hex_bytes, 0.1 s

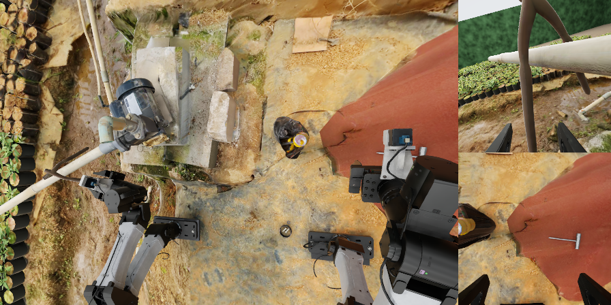R 158 589 -23, 1 89 46, 100 -2 1, 95. L -697 655 -93, -98 -1 19, 18 27 95, 49. Camera 883, -30 95 1, 95 30 0

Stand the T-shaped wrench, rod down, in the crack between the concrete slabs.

8008008008008008000008038027C87EE806806775
